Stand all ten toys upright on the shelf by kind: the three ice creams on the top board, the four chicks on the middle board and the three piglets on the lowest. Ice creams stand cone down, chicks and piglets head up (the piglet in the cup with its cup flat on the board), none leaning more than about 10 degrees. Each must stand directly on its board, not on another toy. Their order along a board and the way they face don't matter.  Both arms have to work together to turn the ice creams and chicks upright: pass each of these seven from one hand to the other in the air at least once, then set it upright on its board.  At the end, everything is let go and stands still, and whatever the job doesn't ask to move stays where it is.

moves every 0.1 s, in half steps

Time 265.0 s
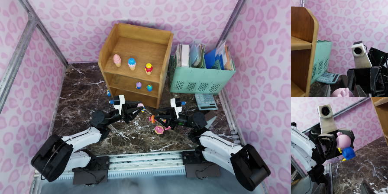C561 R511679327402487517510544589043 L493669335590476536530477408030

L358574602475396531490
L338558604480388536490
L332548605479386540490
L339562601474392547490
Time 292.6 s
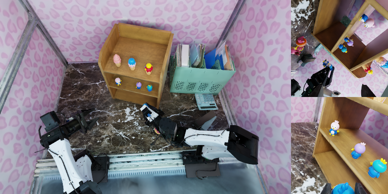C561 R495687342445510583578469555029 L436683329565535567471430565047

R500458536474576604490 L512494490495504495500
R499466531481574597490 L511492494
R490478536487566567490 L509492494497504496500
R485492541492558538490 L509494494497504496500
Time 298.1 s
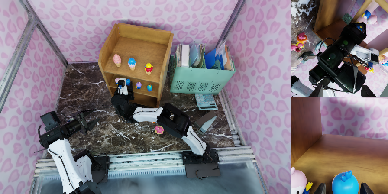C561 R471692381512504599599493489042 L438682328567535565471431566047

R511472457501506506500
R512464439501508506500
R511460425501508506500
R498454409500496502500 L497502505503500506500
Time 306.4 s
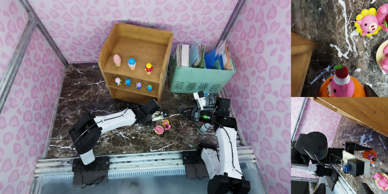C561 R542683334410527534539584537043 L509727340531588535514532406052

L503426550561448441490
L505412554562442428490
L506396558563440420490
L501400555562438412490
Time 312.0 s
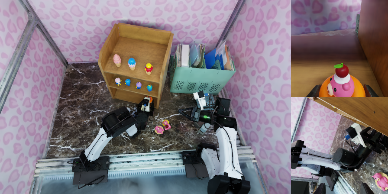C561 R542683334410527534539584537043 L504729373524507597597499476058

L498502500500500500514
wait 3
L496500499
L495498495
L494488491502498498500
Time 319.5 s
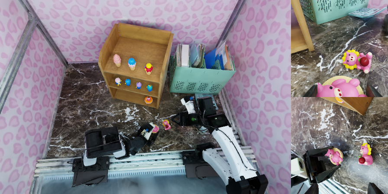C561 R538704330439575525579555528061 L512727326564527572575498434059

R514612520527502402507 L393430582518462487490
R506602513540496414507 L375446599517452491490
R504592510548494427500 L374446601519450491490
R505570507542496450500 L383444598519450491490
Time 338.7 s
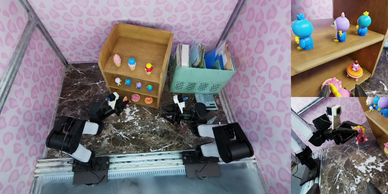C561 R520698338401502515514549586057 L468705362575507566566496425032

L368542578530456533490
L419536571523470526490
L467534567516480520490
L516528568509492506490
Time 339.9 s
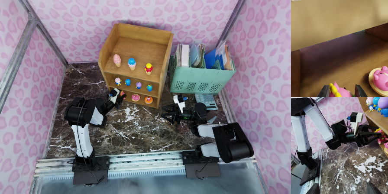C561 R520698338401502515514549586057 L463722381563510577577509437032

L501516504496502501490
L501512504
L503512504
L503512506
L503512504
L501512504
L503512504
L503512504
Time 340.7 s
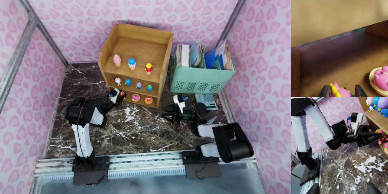C561 R520698338401502515514549586057 L463722381563510577577509437032

L502512502
L500510500
L500506500
L500504500
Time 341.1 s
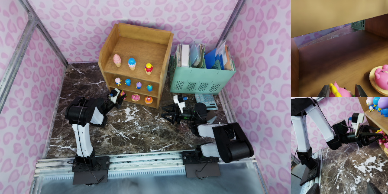C561 R520698338401502515514549586057 L463723382563510577576509436032

L500504500
L500504498
L500504498
L500504498
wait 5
L500504500498498500515
L500504500498498500515
L500504500498498500513
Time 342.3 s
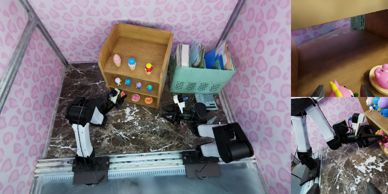C561 R520698338401502515514549586057 L463724382563511577576508436045

hold
L498496500
L498496500
L498494498
L497494496502500500500
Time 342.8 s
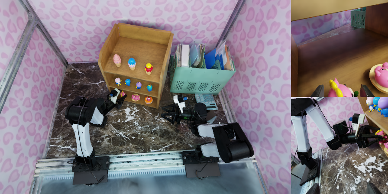C561 R520698338401502515514549586057 L463725381563512577577508436045

L495486493506502501500
L492476491510504500500
L486470480513504502500
L483462471514506502500
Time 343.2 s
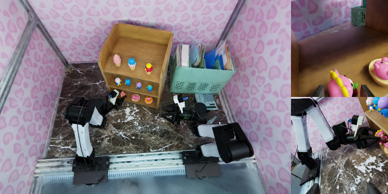C561 R520698338401502515514549586057 L461726379562514577577507436045

L475462452509508503500
L469460438504510501500
L459456428498510502500
L456460421494510501500
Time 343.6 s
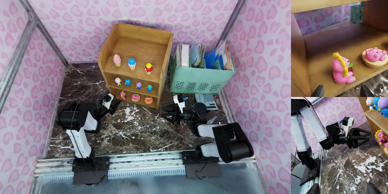C561 R520698338401502515514549586057 L453723370562516577577506437045

L463458429489510504500
L473460438485510505500
L483452450481510507500
L487452451477510508500
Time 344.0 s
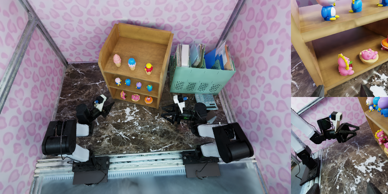C561 R520698338401502515514549586057 L447711362561519577577508437045

L487450449477510508500
L484440454479508506500
L486444468487506504500
L492450479494502501500
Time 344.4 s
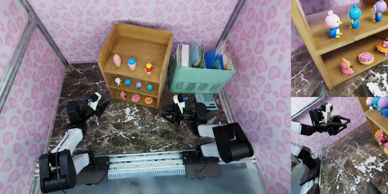C561 R520698338401502515514549586057 L443699358560524577577510437045

L502476486494504499500
L505486491
L503484495
L504476499506504501500
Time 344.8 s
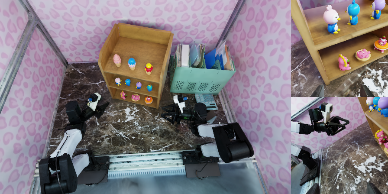C561 R520698338401502515514549586057 L443701356560528575577506437045

L502472502508504501500
L502470502510504500500
L502474502508504501500
L504482499506504501500
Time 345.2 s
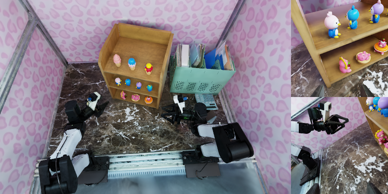C561 R520698338401502515514549586057 L443698356560526575577508436045

L502490500
hold
hold
hold
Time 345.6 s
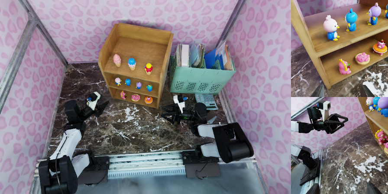C561 R520698338401502515514549586057 L443697356561525575576508435045

hold
hold
hold
hold
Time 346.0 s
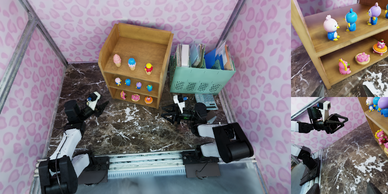C561 R520698338401502515514549586057 L443697356561525575576508435045

hold
hold
hold
hold
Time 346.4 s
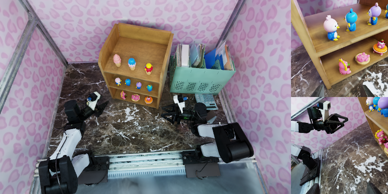C561 R520698338401502515514549586057 L443697356561525575576508435045

hold
hold
hold
hold
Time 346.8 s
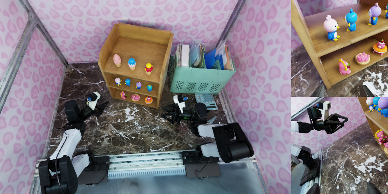C561 R520698338401502515514549586057 L443697356561525575576508435045

done
